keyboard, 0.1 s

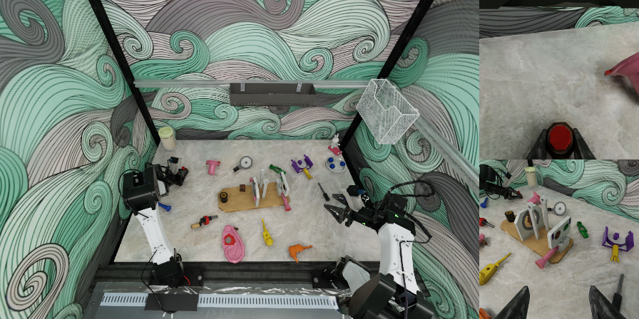R 347 667 357, -65 36 67, 72 0 70, 59. L -298 844 634, 44 41 80, 89 -11 -44, 27. Camera 861, 0 76 65, 100 0 0

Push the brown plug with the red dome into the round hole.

L> r9 x27
